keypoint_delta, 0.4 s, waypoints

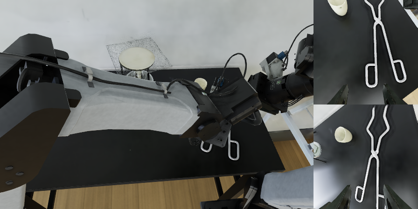R 269 458 373, -32 86 40, 90 41 -16, 49. L 155 481 298, 28 83 48, 91 -8 -41, 51. Camera 569, 4 80 60, 100 -5 0

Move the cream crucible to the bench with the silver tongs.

R525466484465493494547515498 L471451500538495482466501518
